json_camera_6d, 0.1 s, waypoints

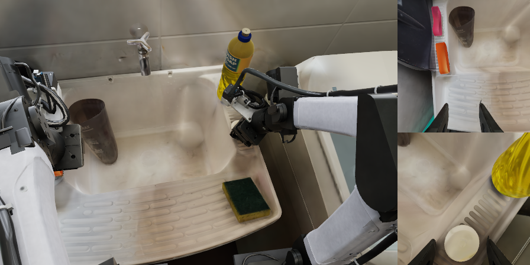R 111 -16 774, -40 9 91, 62 -71 34, 59. L -238 31 504, -18 9 98, 98 -8 18, 36. Camera 902, 11 -51 -86
{"right": {"position": [0.111, -0.016, 0.774], "rotation": [-0.679, -0.697, -0.228, 0.618, -0.712, 0.335], "gripper": 0.059}, "left": {"position": [-0.238, 0.031, 0.504], "rotation": [-0.095, -0.993, 0.075, 0.980, -0.080, 0.183], "gripper": 0.036}}

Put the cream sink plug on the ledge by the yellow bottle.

{"right": {"position": [0.114, -0.021, 0.763], "rotation": [-0.681, -0.698, -0.221, 0.623, -0.711, 0.326], "gripper": 0.060}, "left": {"position": [-0.237, 0.031, 0.505], "rotation": [-0.094, -0.993, 0.073, 0.980, -0.079, 0.181], "gripper": 0.036}}
